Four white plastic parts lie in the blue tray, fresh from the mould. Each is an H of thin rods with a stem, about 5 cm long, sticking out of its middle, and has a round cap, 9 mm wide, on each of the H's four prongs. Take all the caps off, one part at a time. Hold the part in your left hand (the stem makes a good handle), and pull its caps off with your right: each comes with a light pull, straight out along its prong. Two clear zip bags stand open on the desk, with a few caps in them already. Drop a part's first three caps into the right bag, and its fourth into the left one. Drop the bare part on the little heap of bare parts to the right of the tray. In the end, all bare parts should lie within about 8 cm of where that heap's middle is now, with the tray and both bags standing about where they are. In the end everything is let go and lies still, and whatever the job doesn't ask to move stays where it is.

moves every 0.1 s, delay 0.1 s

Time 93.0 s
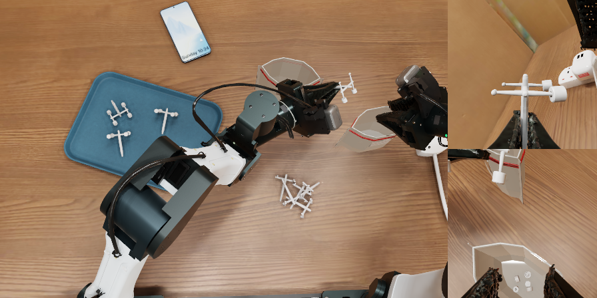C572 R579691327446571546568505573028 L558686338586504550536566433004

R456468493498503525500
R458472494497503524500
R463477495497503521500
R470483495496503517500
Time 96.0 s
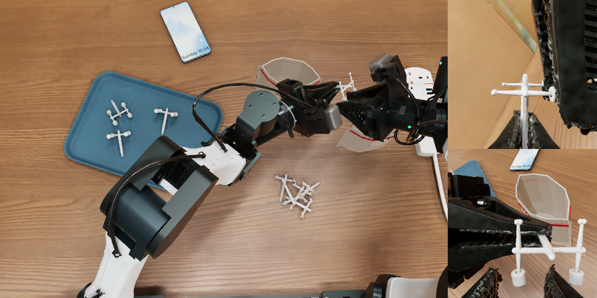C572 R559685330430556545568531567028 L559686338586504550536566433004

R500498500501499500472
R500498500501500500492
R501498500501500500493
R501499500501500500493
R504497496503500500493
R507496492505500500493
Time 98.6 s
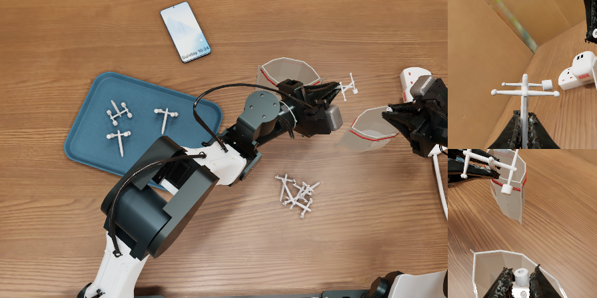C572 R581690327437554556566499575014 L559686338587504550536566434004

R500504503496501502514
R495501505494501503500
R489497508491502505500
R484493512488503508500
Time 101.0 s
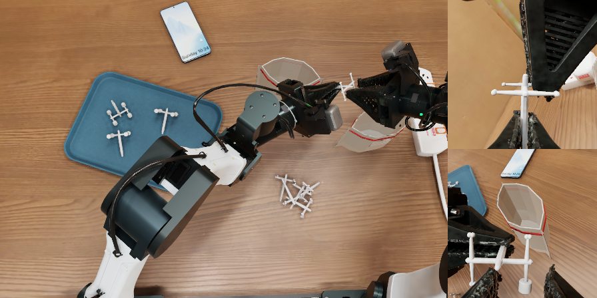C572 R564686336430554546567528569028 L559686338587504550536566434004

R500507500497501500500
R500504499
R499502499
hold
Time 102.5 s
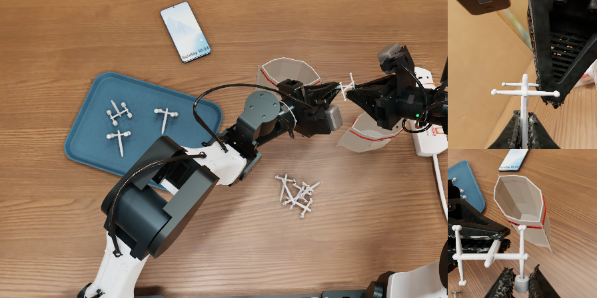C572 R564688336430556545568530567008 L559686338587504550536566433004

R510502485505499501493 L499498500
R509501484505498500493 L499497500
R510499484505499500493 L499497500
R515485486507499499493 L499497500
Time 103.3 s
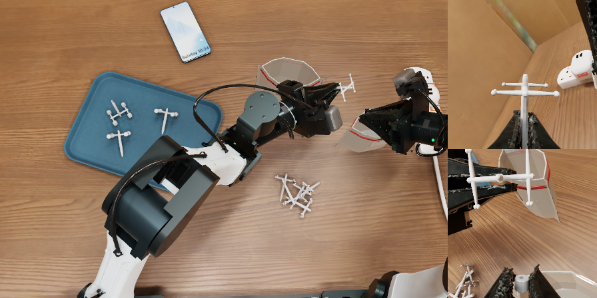C572 R571691325429556543568537564008 L558688337586505551535565433004

R511454504515497495493 L492512473486489506497
R506462504513498495493 L489506471485486506497
R505466504511499496493 L486503472485483505497
R500465505510499495493 L483505473485481505497
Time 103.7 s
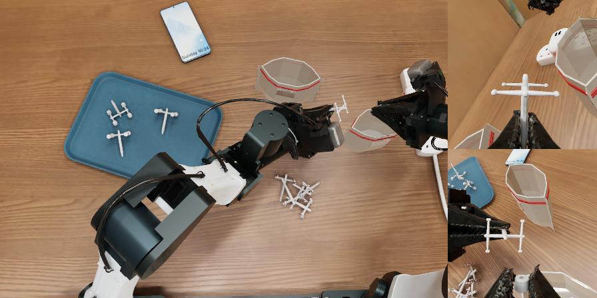C572 R573681325430555545567530567008 L556694327578524557536557426004

R496462507510498494493 L482509473484480506497
R485474514510498494493 L481510475485480506497
R475487520510498494493 L481507478486481505498
R475496517506500496493 L484504483489483503498
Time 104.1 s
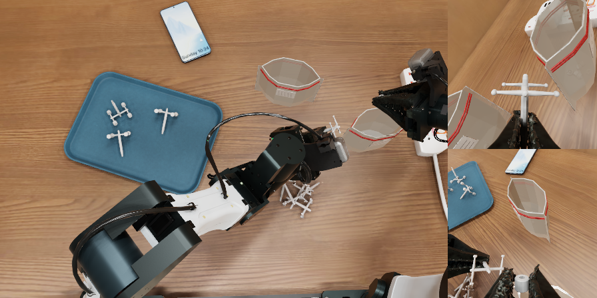C572 R569675330431554549566517573008 L552699318565542563543549424004

R476508513500502498493 L487500486491485501498
R477513516499503498493 L489498486492486501498
R474516520499502497493 L491495486492487500498
R481517514497503498493 L495489490495489498498
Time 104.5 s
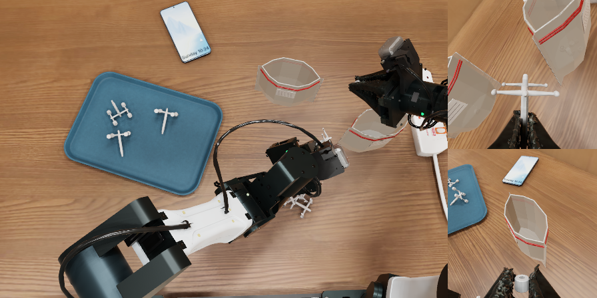C572 R560678337432553551565512575008 L549702313554553565549544424004

R481520516497503498493 L497488490495489498497
R478519520499503497493 L497489488494488499497
R472519523501502496493 L496491485493488500497
R480517516499503497493 L497489489496490498498
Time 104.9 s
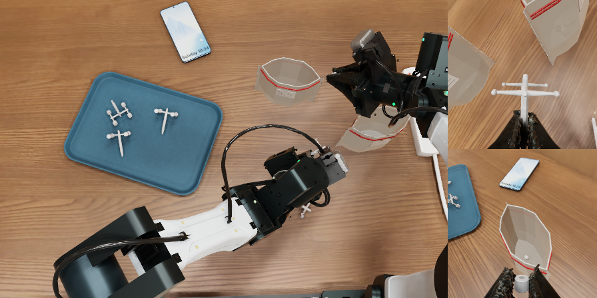C572 R551683343433554551564508576008 L546704308544562565553540425004

R482514519500504497493 L497489489495488498497
R480510525503504496493 L495493486493487500498
R477508527504503496493 L496493484493487499497
R480510523502502496493 L495499481491485501498
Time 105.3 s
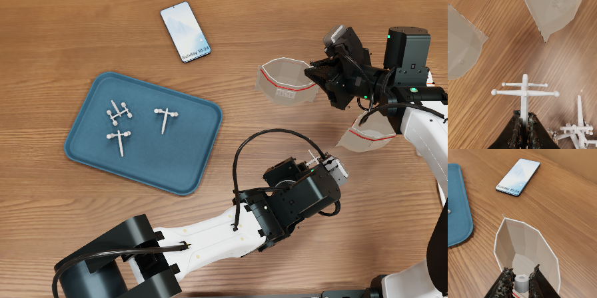C572 R542689348434555552564505576008 L544706303534570563558536427004

R485508521502503496493 L493505479489484503498
R491502517503503497493 L496503484492486501498
R497496513504503498493 L498507486492486500498
R501491512504503499493 L496512485491487502498
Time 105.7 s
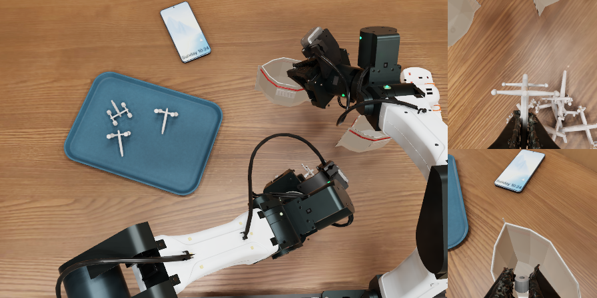C572 R538694351436557551565504576008 L541707297523579557565532431004

R502490510503502499493 L497513485491488502497
R501491509503502499493 L500509489494491501498
R501491509503501499493 L501509494494492500497
R501491509503501499493 L501510496494493501498
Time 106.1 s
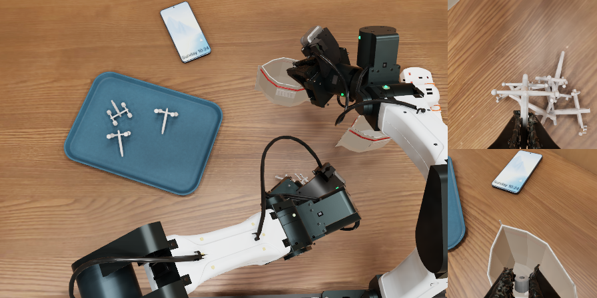C572 R538694352437557552566504575008 L540710294515583553571528435004

R501492508503501499493 L500512497494493502497
R501495504 L499512498495493502497
R500498502 L499512499495494502497
L498511499495494502498
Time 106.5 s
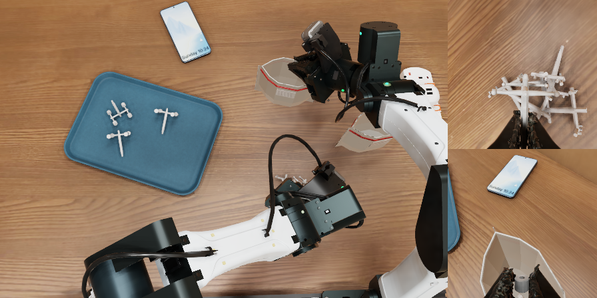C572 R538692354438556554566501575008 L540713293511586549574526438004

L499507500495494502497
L499504501495494501497
L500502502497495500497
L499503502498496500497
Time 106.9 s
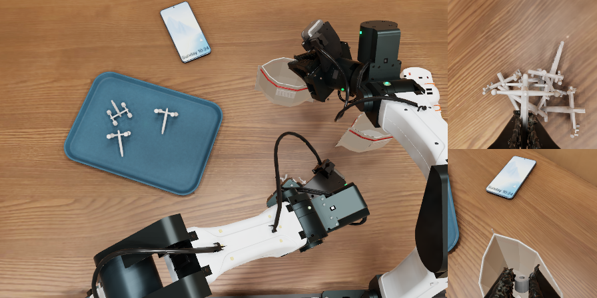C572 R538692354438556555566501575008 L541714293509588546576524439004

L498504501498497502497
L497504501499498502498
L497504501
L497503501
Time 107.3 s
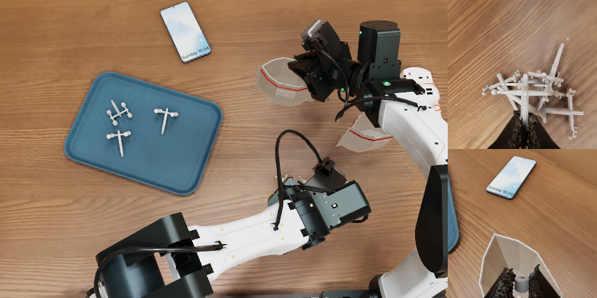C572 R538692354438556555566501575008 L541714293508589545577523440004

L498503501
L498502500
hold
hold
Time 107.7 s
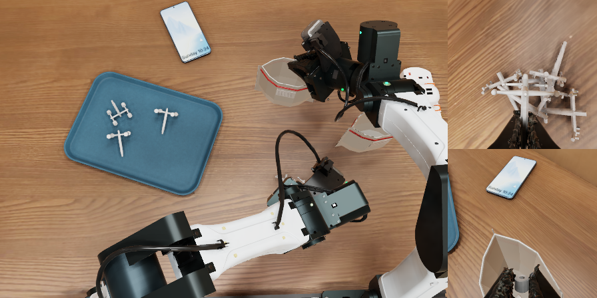C572 R538692354438556555566501575008 L540715293507589545577524441004

hold
R500500500500500500521 L500499500500500500521
R500500500500500500521 L500499501500500500521
R500500500500500500515 L500499501500500500514
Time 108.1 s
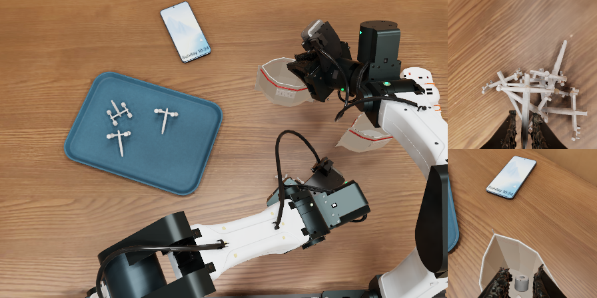C572 R538692354438556555566501575027 L540715293507589545577524441023

hold
hold
hold
L500489498500497499500
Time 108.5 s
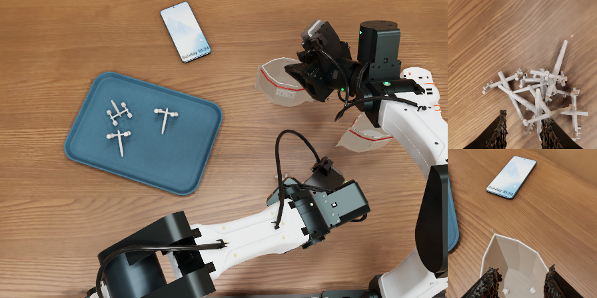C572 R538692354438556554566501575028 L540715293507589545577524441024

L499478496500495499500
L492468501501491497500
L486462506503488494500
L483461508504488493500
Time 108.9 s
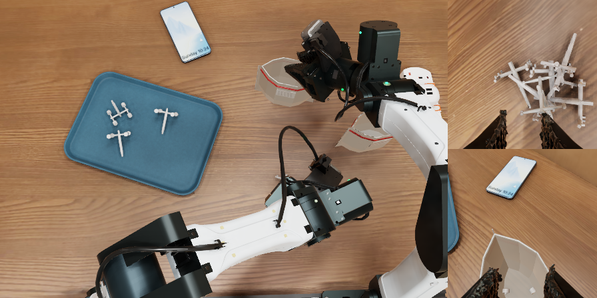C572 R538692354438556554566501575028 L536711292500590543580525446024

L478462515504487492511
L472467518504487492511
L467471519503487494506
L471479512502491496500
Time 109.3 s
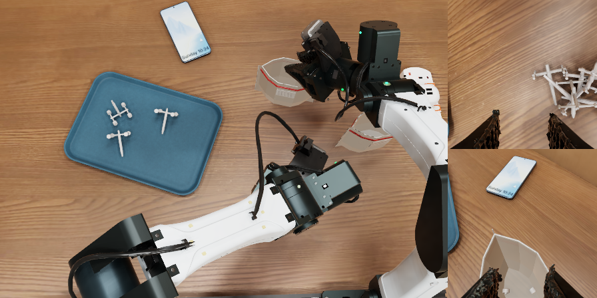C572 R538692354438556554566501575028 L529700299500589546589521459035

L468486510501491498500
L464489510501491498500
L458488513501489498500
L467489508501491498500
